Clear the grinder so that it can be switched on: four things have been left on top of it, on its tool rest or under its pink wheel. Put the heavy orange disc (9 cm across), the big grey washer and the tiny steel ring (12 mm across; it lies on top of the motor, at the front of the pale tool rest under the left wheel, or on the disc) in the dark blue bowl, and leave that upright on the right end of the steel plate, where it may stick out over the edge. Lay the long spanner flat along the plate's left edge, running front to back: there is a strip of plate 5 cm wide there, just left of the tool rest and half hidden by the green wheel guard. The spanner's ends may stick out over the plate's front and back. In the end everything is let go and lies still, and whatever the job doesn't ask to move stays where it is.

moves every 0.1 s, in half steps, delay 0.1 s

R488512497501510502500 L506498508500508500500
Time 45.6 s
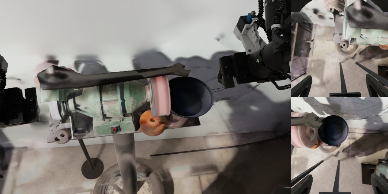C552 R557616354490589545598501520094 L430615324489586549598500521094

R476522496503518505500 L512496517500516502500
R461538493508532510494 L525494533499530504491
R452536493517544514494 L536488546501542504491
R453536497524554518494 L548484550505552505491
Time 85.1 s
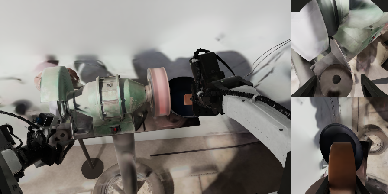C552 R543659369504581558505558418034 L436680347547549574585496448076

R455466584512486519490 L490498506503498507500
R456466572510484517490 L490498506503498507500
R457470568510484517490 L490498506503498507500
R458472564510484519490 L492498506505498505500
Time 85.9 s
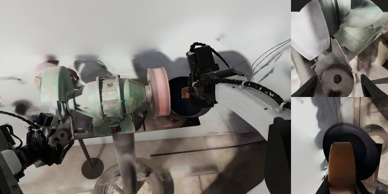C552 R543662377504581558505558418034 L435680347546549574586497449076

R459466562512484519490 L493496504
R459466562512484519490 L495496505
R459468562512486517490 L493496504
R459468560512486519490 L495496505
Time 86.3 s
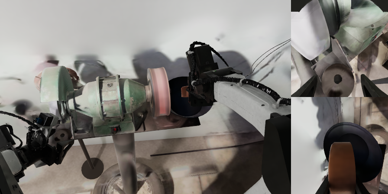C552 R542663379504581558505558419034 L435680347546549574586498449076

R457466558512486519490 L495496505
R458462554512486519490 L495496503
R459460552512486519490 L495496505
R461460552512486519490 L495496505
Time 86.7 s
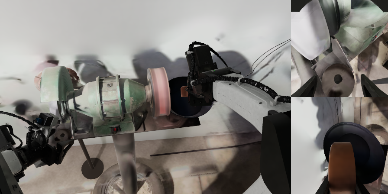C552 R542664380504581558505558419034 L435680347546549574586498449076

R459460552512486519490 L495496503
R461462552512486519490 L495496503
R461462552512486519490 L495496503
R461462552512486519490 L495496503
R459462552512484519490 L495496503
R459462550512484519490 L495496503
R460462546512486517490 L497496503
R462462540510486517490 L497496503
R464464539510486517490 L497496503
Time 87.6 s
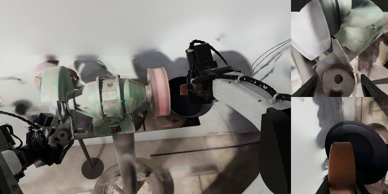C552 R542663381502581559505559419034 L435680347545549575586499449076

R464464539510486517490 L497496503
R464464539510486517490 L497496503
R464464539510488517490 L497496503
R464464539510488517490 L497496503
R464464539510488517490 L497496503
R464464539510488517490 L497496503
R464464539510488517490 L497496503
R465466535511488515490 L497498503
R469470526509490513490 L497498503
R478480515508492510490 L497496503
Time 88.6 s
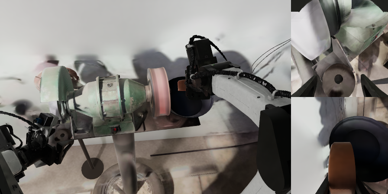C552 R540661385499580560505560420034 L435680347545549575586499449076

R483488512504494507490 L499496504
R483490510504494507490 L497498503
R483490510504494507490 L497498503
R483490510504494507490 L497496503
R483488510504494507490 L497498503
R483488510504494507490 L497496503
R483488510504494507490 L497496503
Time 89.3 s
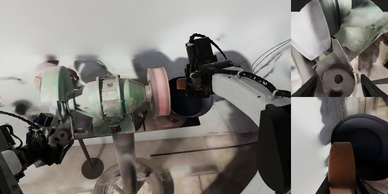C552 R539660385497580560505561421034 L435680347545549575586499449076

R485488511504494507490 L497498503
R485488511505494505490 L497498503
R487488511505496505490 L497496503
R487488509505496505490 L498496501
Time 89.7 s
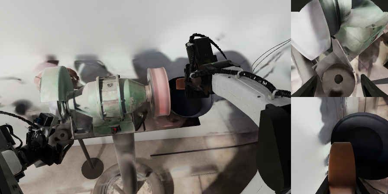C552 R539660385496580560505560420034 L435680347545549575586499449076

R487488509505496505490 L497496503
R487488509505496505490 L499496504
R487488509505496505490 L499498504
R487488509507496506490 L497498503
R489488510505496505490 L497498503
R489488510505498505490 L497496503
R491488510505498505490 L497496503
R494490509505498503490 L497498503
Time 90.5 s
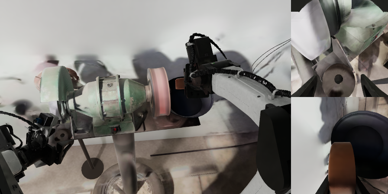C552 R538660385495580560505561421034 L435680347545549575586499449076

R492492508505498503490 L497496503
R494494507505498503490 L497498503
R494494507505498503490 L497498503
R493500513507498504490 L497496503500500502488
R493506519509498504490 L497496503500500502488
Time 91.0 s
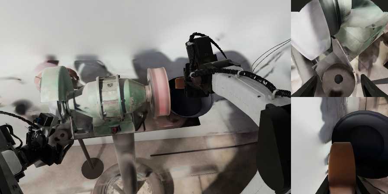C552 R538660385495579561506561421034 L435680347545549575586499449073

R494520527513496505490 L497498503500500502482
R493532537518496504490 L497496503500500502488
R493544537519496505490 L498496501500500500460
R496554534519496505490 L502496500499500496460
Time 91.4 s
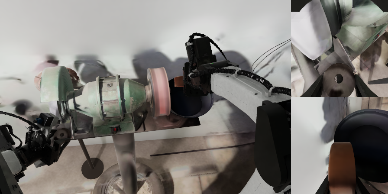C552 R537661389494577563506564423034 L434681347544549575586501449054

R498558524518494504490 L502496500499500496460
R499556520518494504490 L504496501499500496460
R497544520519494505490 L500488498
R495534521521494505490 L499478496
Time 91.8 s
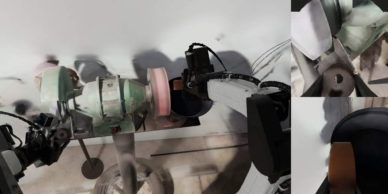C552 R538672391494575565508566425034 L434681347544549575586501449053

R491520519521494507490 L493466488
R490510514519496507490 L491454479
R491506510515496506490 L483444467499502498490
R494508507513498505490 L483438457
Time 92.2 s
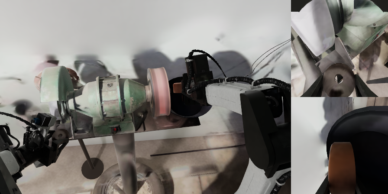C552 R538675393493574567508568427034 L432679346543550575587500451053

R495514505511498507490 L511440447499502498490
R496518501509498506490 L540444437495502497490
R496518499509498506490 L546458451495504495490
R497516497509498506490 L555478449491500494490
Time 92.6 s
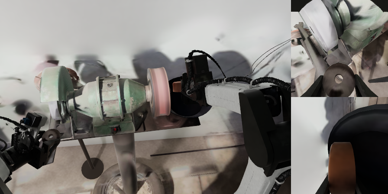C552 R538675394493573568508569428034 L430669340538551577588504453053

R497514497509498506490 L555498451488496491490
R496510499509498506490 L559502450486494490490
R496510501509498506490 L551494459489494493490
R496510501509498506490 L536494471491494494490
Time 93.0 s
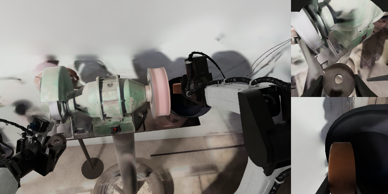C552 R538677393493573568508568427034 L436667334536553577589504455053

R496510501509498506490 L531500472492494492490
R496510501509498506490 L529504474490494489490
R496508501511498507490 L529504474492494492490
R496506501509498504490 L528502476494496492490
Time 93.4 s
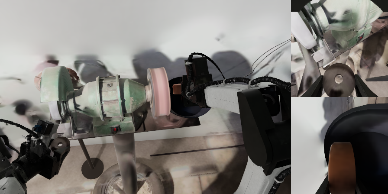C552 R538677393493573568508568427034 L439667332533554577591504459053

R495504503509498504490 L528502478496496493490
R496506501509498504490 L528504478496496493490
R496506501509498504490 L523502481495498495490
R496506501509498504490 L518500486
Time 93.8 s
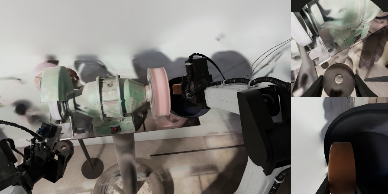C552 R538678393492572569508569428034 L443667329531555578592502461053

R496506501507498504490 L513500491
R496506501507498504490 L513502491497502495490
R496506501507498504490 L513502491497502495490
R496506501507498504490 L513500489497502495490
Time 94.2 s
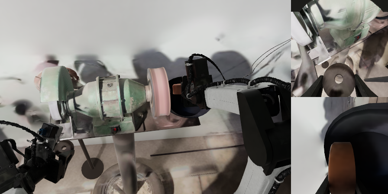C552 R538678393492572569508569428034 L442667329530555578593502462053

R496504501507498504490 L513502489497502495490
R496504501507498504490 L513502489497502495490
R496504501507498504490 L513502489497502495490
R496504501505498503490 L513500491497502495490
R496504501505498503490 L514500491497504495490
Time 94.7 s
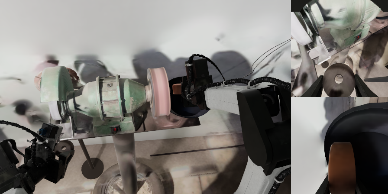C552 R538678393492572569508570429034 L442667329530555578593502463053

R496504501505498503490 L513500491
R496504501505498503490 L512502493
R496504501505498503490 L512500493
R496504501505498503490 L512500495
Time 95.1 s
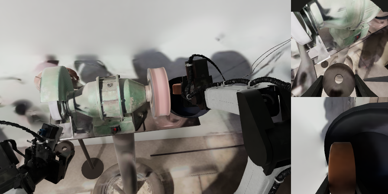C552 R538678393492572569508570429034 L443667329530555578593501463053

R496504501505498503490 L512500493
R496504501505498503490 L510500494
R496502501 L510500494
R496502499 L512500493
